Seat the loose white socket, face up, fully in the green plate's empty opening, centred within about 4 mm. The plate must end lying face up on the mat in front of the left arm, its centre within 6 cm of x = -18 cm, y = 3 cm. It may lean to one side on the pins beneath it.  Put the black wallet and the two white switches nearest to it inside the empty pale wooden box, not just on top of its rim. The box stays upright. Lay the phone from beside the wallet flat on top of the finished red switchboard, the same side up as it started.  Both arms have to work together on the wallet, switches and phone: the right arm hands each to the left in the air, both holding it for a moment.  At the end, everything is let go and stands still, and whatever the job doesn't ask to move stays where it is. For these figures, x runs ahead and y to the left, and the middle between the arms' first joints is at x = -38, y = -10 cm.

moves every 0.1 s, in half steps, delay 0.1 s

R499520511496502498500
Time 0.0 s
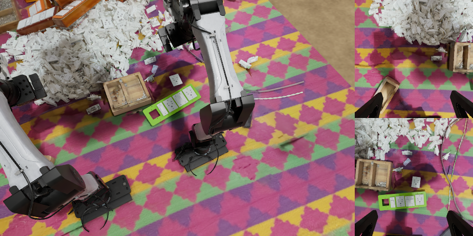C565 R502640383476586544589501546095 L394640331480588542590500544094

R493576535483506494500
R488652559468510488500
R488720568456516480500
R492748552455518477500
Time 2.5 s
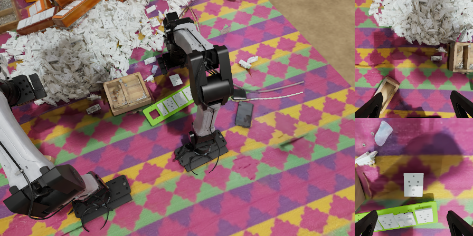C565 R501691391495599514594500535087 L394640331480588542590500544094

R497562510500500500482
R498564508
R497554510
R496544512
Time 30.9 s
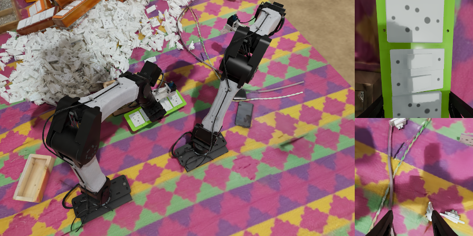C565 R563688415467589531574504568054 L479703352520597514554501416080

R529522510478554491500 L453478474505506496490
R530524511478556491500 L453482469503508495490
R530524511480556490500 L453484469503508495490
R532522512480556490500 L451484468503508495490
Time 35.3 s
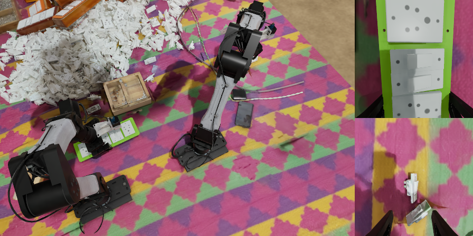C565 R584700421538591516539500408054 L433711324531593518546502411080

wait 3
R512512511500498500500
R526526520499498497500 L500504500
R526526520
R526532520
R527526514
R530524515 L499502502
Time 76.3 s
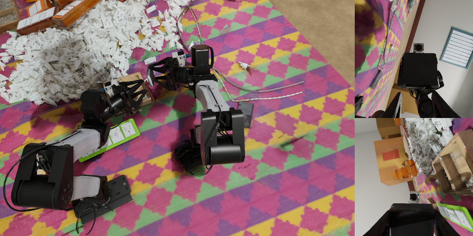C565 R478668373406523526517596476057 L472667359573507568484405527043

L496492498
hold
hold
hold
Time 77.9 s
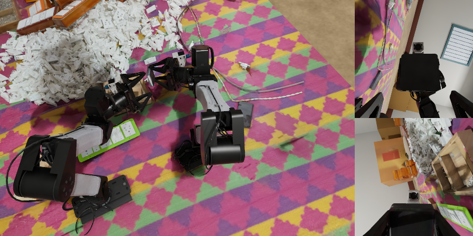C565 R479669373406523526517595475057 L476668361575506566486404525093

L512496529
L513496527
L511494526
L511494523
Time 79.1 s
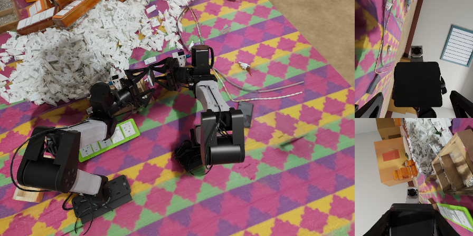C565 R479669373406523526517595475057 L478667365574506567485404525093

hold
hold
hold
hold
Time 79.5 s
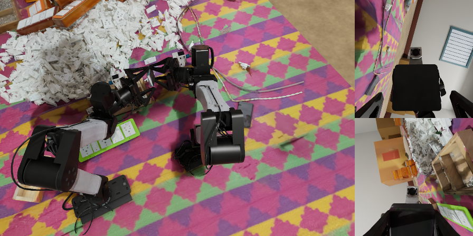C565 R479668373406523526517595475057 L479667366573506568485404525093

L500500500500500500460
L500500500500500500460
L501500498500500500466
L500498500502500501485
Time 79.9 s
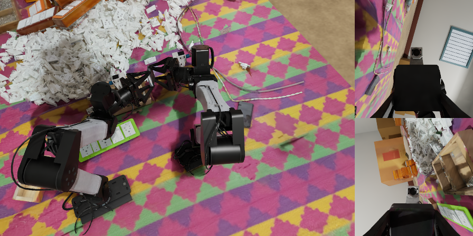C565 R479668373406523526517595476057 L479667366573506568485404525057

L500498500502500501485
L500500500500500500485
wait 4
R500500500500500500518
R500500500500500500518
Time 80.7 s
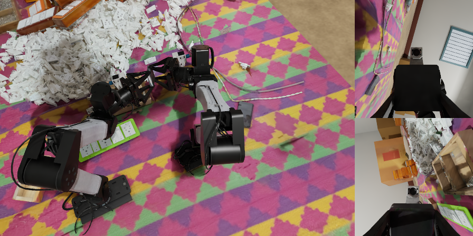C565 R479668373406523526517595476059 L479667366573506568485404525057

R500500500500500500514
hold
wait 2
R528496503 L482498482
R556492504 L464496466
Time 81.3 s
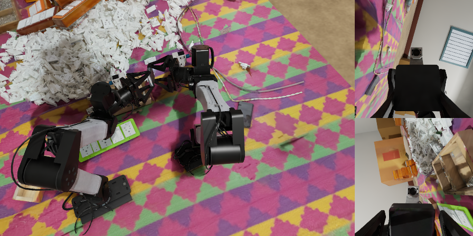C565 R479668373406523526517596476074 L479667366573506568485404525057

R569496515488510492500 L440504458500488509490
R561504518478514486500 L425512457499474520490
R553518511466518483500 L423524461497466528490
R554530514459524479500 L416538466492460534490
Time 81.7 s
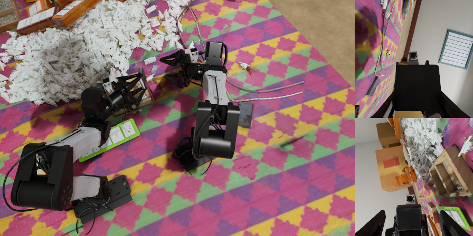C565 R490667377410527533518594471074 L471664361568506573486403520057

R561536522456530475500 L406554468486454536490
R563536526455530475500 L402562468481452537490
R565534526456532473500 L402568463476454539490
R567534527456534473500 L401570461473454540490
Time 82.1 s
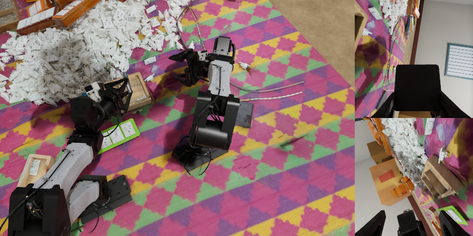C565 R498670381418542539521585452074 L459664356549513586497401517057

R546528515465524480500 L427568467474468529490
R550528517465526480500 L428570461472468528490
R555530519463528481500 L423574456468468531490
R547522517468526484500 L435562460474474525490
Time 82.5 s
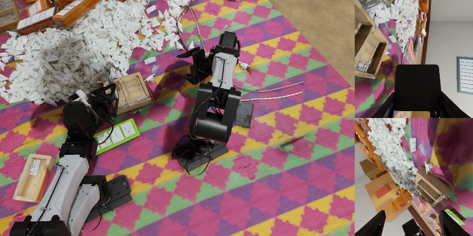C565 R506674385428556541523575438074 L447667352531524592507403523057

R550522521467528481500 L432558456473472527490
R554524521465530480500 L428558452468472528490
R549522518469526482500 L437550457472476524490
R555524519467528481500 L432538452473476527490
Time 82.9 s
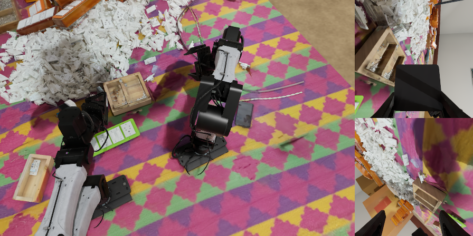C565 R512676389438566542520565427074 L438672346514536592515407534057

R558526518465530480500 L431534447470476527490
R552522517469528482500 L440530451474478525490
R556524517468530479500 L438532446471478526490
R559526517466532478500 L434534440467478526490
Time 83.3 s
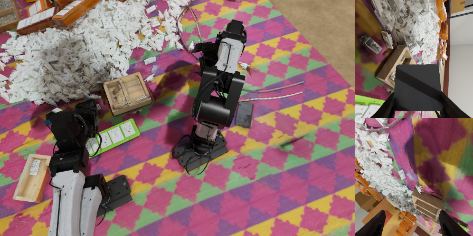C565 R519679393449576540517555418074 L428674341498544590520412544057

R554522517470528480500 L441530445469480522490
R557524516469530477500 L440530438467482521490
R560526515467532476500 L441532432464482522490
R556522513471530478500 L447528437468484519490
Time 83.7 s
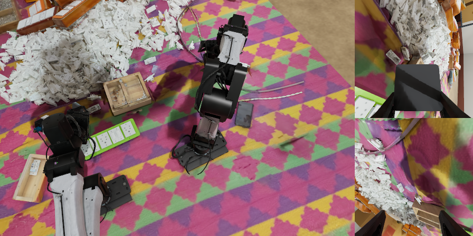C565 R526681397461584537511544411074 L418676334483554583523421556057

R558524514469530477500 L451528433463486519490
R561526513467532476500 L450528427460488518490
R554522512471528478500 L453526433463488515490
R559524512470530476500 L453528429460488513490
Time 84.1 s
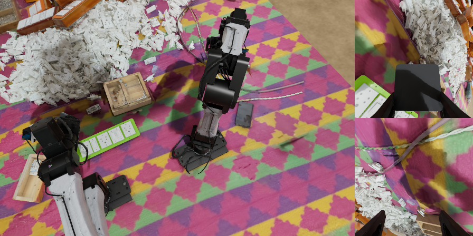C565 R534684401473591532503534406074 L409678325469562572524432569057

R563524509467532472500 L456534424456490511490
R556522509470528476500 L460530428459490510490
R558524509469530473500 L461526426458492508490
R559526508467530472500 L461526422454494506490
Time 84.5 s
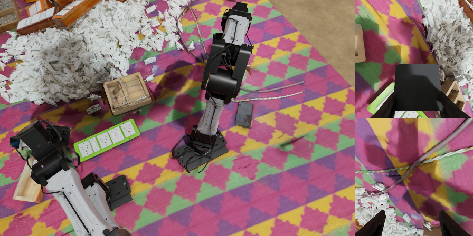C565 R542686406486596525494525403074 L401680316460571558521446581057

R554522505471526474500 L466522426458494503490
R558526505470528471500 L468524423454496501490
R561524504469530468500 L471524420453498499490
R555522503470526471500 L475522426459498497490
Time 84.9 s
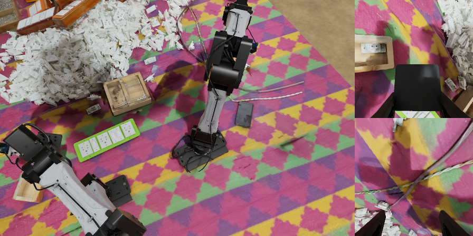C565 R548688409497598518486517403074 L394682308455578544518460590057

R558524505469526468500 L475522422455498495490
R563524501466528465500 L477520418453500492490
R556520500469526468500 L480516425459498492490
R557522498470526467500 L483516424459500488490
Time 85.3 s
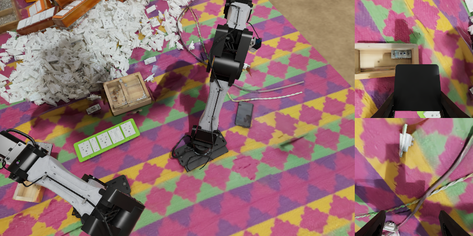C565 R557691415512599508475510404074 L386684297454586524513480597057

R556520492469524468500 L488518427460502486490
R555518494470522467500 L490514427463500485490
R540516487473518473500 L499510445471502487490
R534514482474516476500 L506514454475502487490
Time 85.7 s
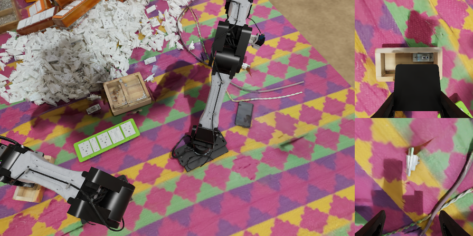C565 R564694419523597498467506406074 L381686288458590508511496599057

R531510482476514477500 L508518459478502486490
R531510487478512477500 L508520459480500486490
R528512485477510479500 L510518463482500486490
R524512483478508482500 L508514466485500490490
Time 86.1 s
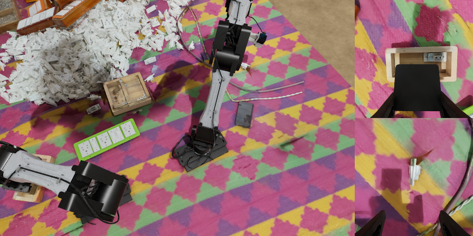C565 R568695420530595493462505408074 L380688283462592501512504599057

R523510482480508483500 L508512471487500491490
R523510482480508483500 L508512471487498491490
R522510484480508483500 L506512471487498491490
R520510483479508485500 L506510474488498492490
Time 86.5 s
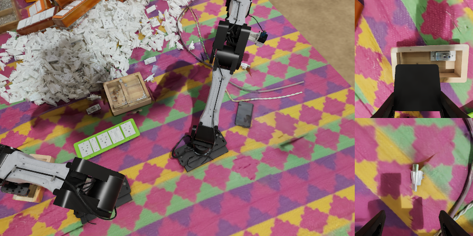C565 R571696421534594490460504409074 L379690281464593496512508599057

R514510478480506487500 L508506479492498494490
R510508476481504488500 L508504484494498495490
R506506474483504489500 L509502487496498495490
R507506477485502490500 L511502488496498495490
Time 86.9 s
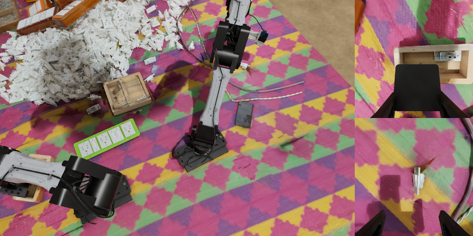C565 R572696422535593487458503409074 L379691279465594494513511599057

R507506477485502490500 L511502488496498495490
R506508480486502493500 L511502488496498495490
R503508486489502495500 L513502488496498495490
R502504492493500496500 L511502492497498496490
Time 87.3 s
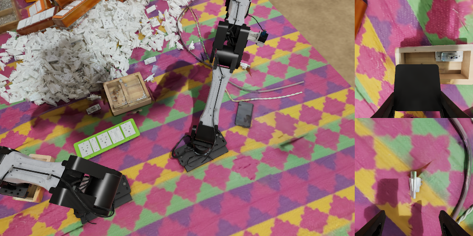C565 R573697419538591482457500410074 L379691279465594493512511599057

L512502495
R502494501 L508500497
R501496503 L505500498
R498496504
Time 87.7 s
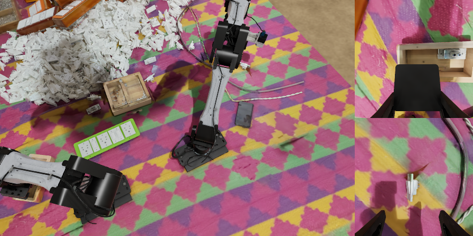C565 R573698418540590480457498410074 L380691278467594492512512599057

R499498502
R499498502
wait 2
R504508500502500501480 L485522503499498502490
R510518498502500501480 L468542506500498504490
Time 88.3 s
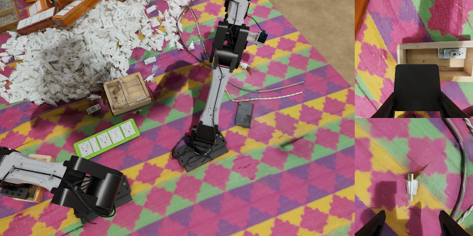C565 R573698418540590480457498410069 L380691278467594492512512599057

R514528494502500501489 L470558505
R518532491 L478562504
R522530493 L481548502502498505490
R525524495 L478540500501498507490
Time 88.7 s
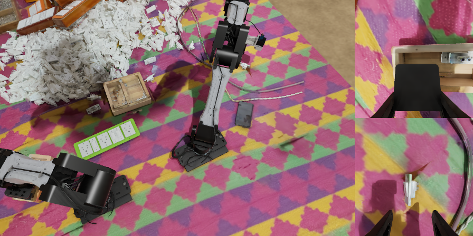C565 R573703417539589478458497409054 L378698278468594491512513598057

R527528496506500501500 L479532501502498505490
R526528498506500501500 L484526501
R525524499507500499500 L488518501
R521520499507500499500 L493516501
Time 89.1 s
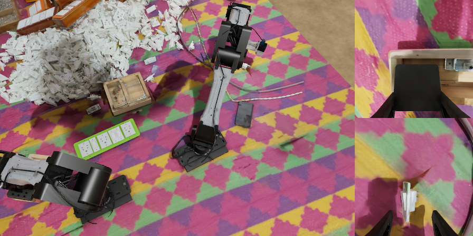C565 R576708416539590478457497410054 L376702278466594491510513599057

R518518500 L495516502
R513510500 L497516501
R515508501 L499518502
R515510497 L499518502
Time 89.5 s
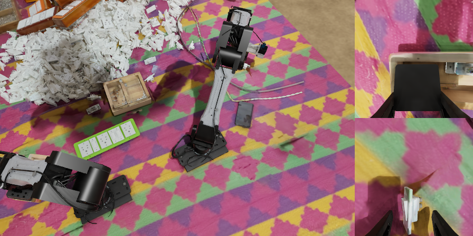C565 R578711416539590480457498410054 L375703278465593492510513599057

R516512495 L500520500
R514514494 L500520500
R512510495 L502518501
R509506496 L502516501
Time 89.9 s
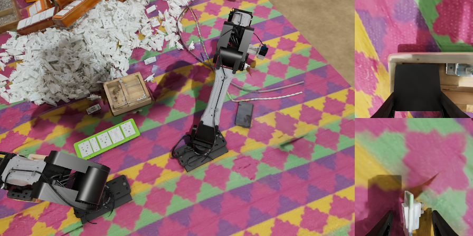C565 R579713416539590480457499410054 L375703277464593491510513599057

R508504497 L501514503
R507504495 L501514503
R507502495 L501514503
R507502495 L502510501
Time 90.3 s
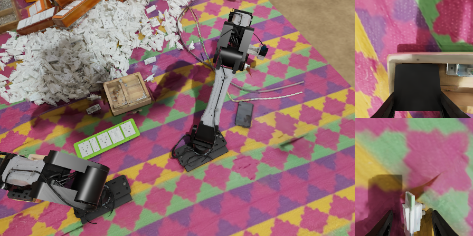C565 R579714416540590481457499409054 L375704277465593491510513599057

R506500496 L501506503
R504500497
hold
hold
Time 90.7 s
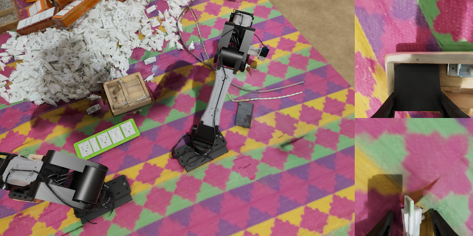C565 R580714415539590480457499410054 L375705277465593491510513599057

hold
R498498499499500502461 L502500501500502500514
R498498499499500502461 L502500501500502500506
R498498499499500502479
